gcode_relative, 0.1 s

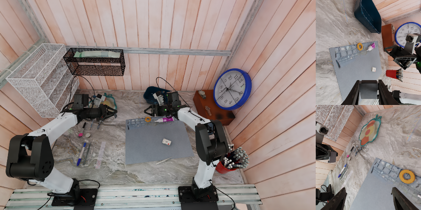R 418 -53 168, 28 83 -48, 51 -56 -65, 72. L 393 153 186, 39 -79 -48, -9 -55 83, 29. Camera -105 -59 853, 64 -5 -77, -3 -100 4

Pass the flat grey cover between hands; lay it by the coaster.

T1 G91 G1 X10.4 Y2.0 Z-13.2 A-7.2 B-0.9 C3.2 S72.5
T2 G91 G1 X10.3 Y12.0 Z-12.9 A7.6 B2.9 C0.3 S18.6
